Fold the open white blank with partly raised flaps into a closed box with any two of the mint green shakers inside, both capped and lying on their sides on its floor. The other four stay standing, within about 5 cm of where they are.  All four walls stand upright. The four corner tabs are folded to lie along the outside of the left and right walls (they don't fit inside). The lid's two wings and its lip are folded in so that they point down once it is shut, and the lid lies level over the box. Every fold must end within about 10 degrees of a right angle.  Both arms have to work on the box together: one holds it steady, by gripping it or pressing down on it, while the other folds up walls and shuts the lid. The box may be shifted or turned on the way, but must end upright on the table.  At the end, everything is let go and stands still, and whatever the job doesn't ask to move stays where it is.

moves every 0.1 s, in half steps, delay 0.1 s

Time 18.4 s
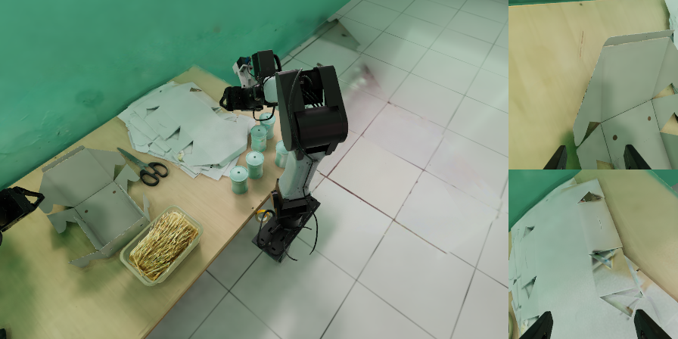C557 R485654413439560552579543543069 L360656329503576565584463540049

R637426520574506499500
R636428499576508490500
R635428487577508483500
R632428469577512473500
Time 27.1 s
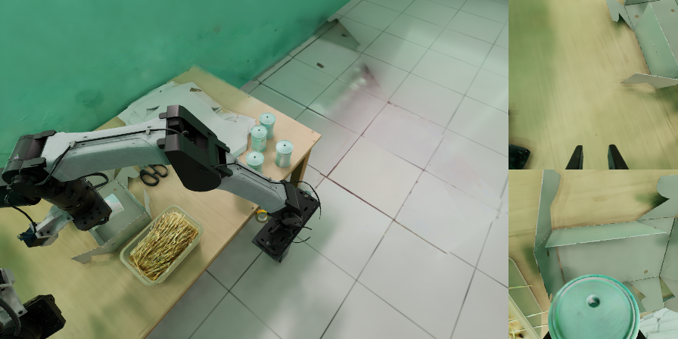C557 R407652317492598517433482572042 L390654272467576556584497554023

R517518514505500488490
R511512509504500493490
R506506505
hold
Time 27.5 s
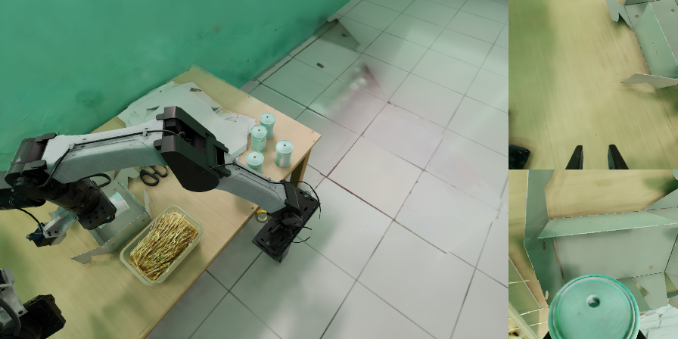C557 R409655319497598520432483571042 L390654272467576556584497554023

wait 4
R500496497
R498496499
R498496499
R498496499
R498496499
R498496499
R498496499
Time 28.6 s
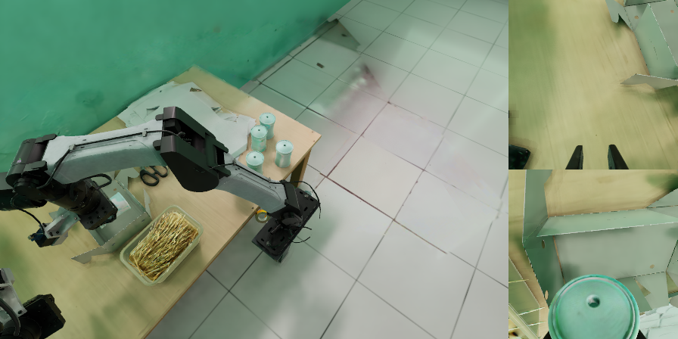C557 R409655319497598520432484571042 L390654272467575557584497554023

R498496499
R498496499
R493512499496494499490
R489530501493488499490
R493556502484488492490
R499578502478492482490
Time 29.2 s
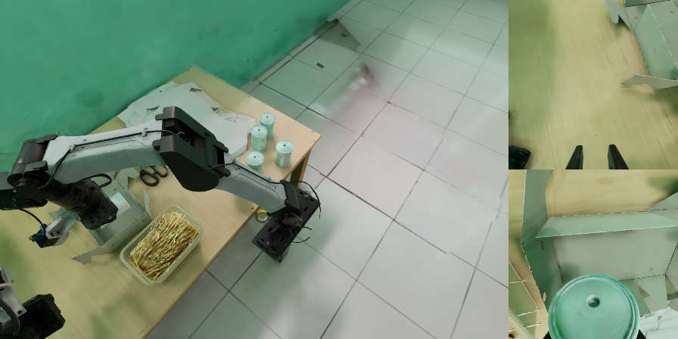C557 R409658320498598518429486569042 L390654272467575557584497554023

R496582502477496481490
R496592499477498478490
R495576496483498486490
R491554495489500494490
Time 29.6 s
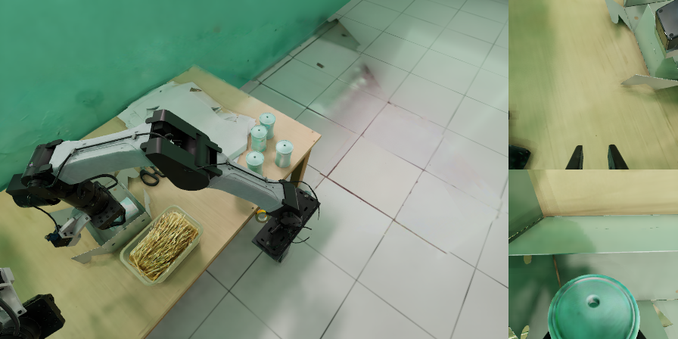C557 R410670322509599509428500570042 L390654272467575557584497554023

R491532492493500499490
R498528493494500498490
R505526494495500493514
R507524495495500493508
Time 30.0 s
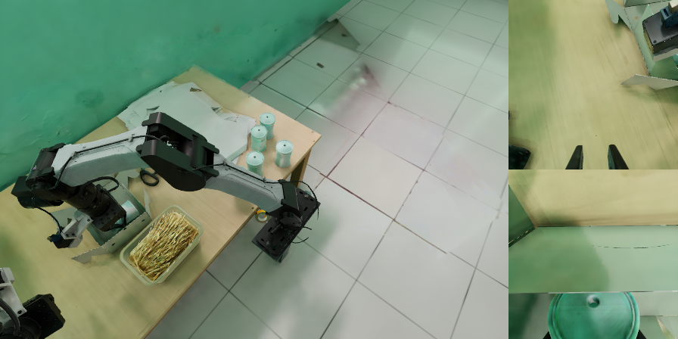C557 R409672321507599508428500570042 L390654272467575557584497554023

R508518496496500492507
R511514496496500492500
R513496497499500492500
R513478500499500492500
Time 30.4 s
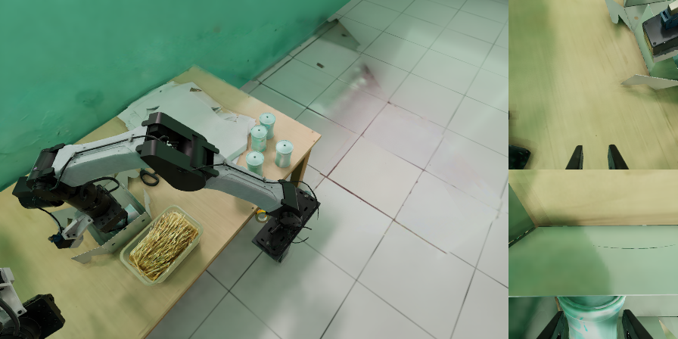C557 R410672321508599508428500570049 L390654272467575557584497554023

R504448501507500501500
R493426502514500511500
R498414512517502517500
R502400523516504521500
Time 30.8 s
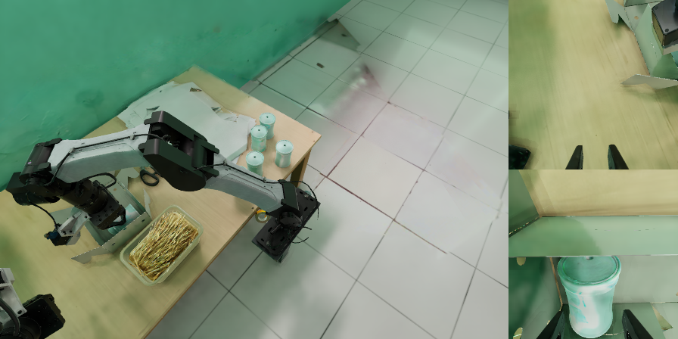C557 R409664323505599513428495569049 L390654272467576557584497554023

R519410555504510517520
R537434590492516509520
R561468621483522499511
R572488635477524494500
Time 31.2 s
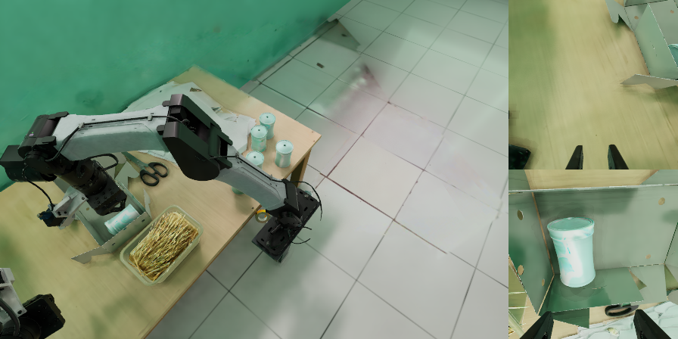C557 R414653335500599512434491575069 L390654272467576557584497554023

R580494623473522495500
R582488605470518501500
R591482594468518507500
R595478589467520512500
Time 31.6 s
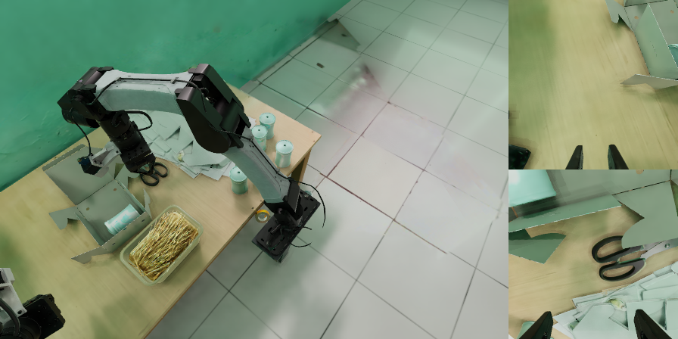C557 R429654358506600499448504585069 L390654272467576557584497554023

R603480580469522516500
R606482573469524519500
R613484558468524523500
R613480552470526527500
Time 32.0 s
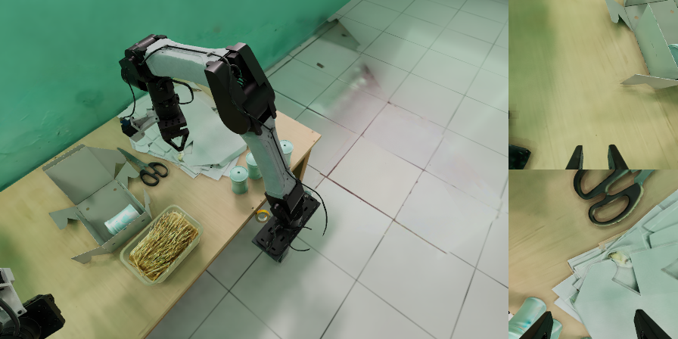C557 R449651374499599485465514593069 L390654272467576557584497554022

R619480539472528534500
R619480529475530539500
R622478513480534546500
R620476506485536550500
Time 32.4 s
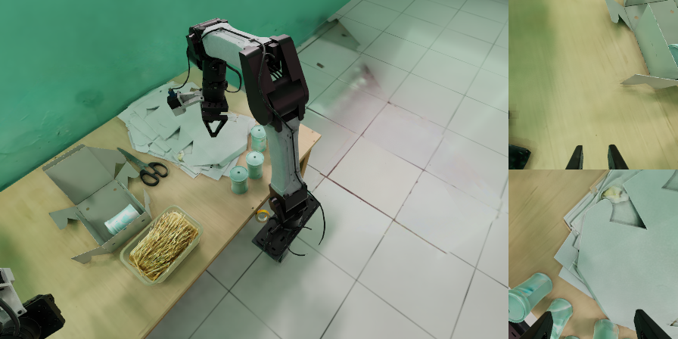C557 R474650382481595475485523596069 L390654272467576557584497554022

R617476493494542557500
R614476485500546562500
R605476473510552563500
R597474471520556563500
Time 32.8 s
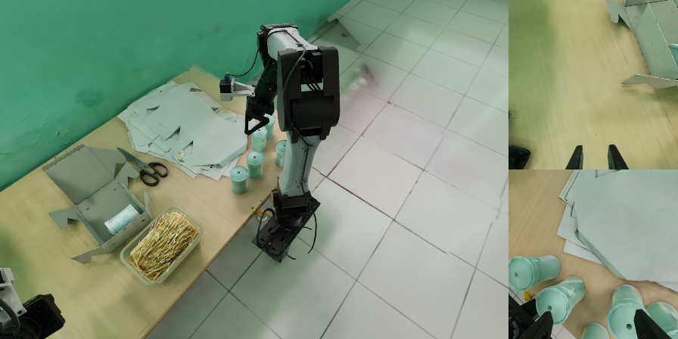C557 R498648380451586484512524596069 L390654272467576557584497554023

R581476466532558558500
R569476467541560554500
R556478471550562547500
R550478477553564539500
